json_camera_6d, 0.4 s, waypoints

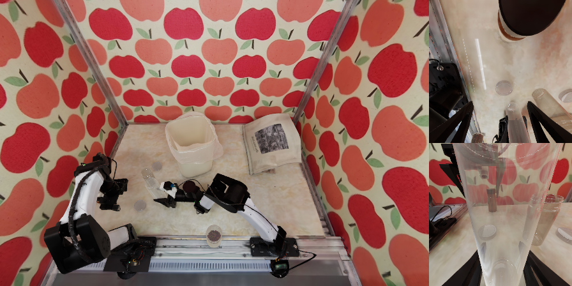R -273 251 860, -100 -2 9, 7 -76 65, 54. L -414 249 784, 0 64 77, 1 -77 64, 86. Camera 877, 1 -64 -77
{"right": {"position": [-0.273, 0.251, 0.860], "rotation": [-0.055, -0.650, -0.758, 0.068, -0.760, 0.647], "gripper": 0.054}, "left": {"position": [-0.414, 0.249, 0.784], "rotation": [-1.000, -0.011, 0.006, 0.012, -0.765, 0.644], "gripper": 0.086}}

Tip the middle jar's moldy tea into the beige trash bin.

{"right": {"position": [-0.274, 0.254, 0.866], "rotation": [-0.058, -0.646, -0.761, 0.079, -0.763, 0.642], "gripper": 0.050}, "left": {"position": [-0.414, 0.249, 0.784], "rotation": [-1.000, -0.011, 0.006, 0.012, -0.765, 0.644], "gripper": 0.086}}
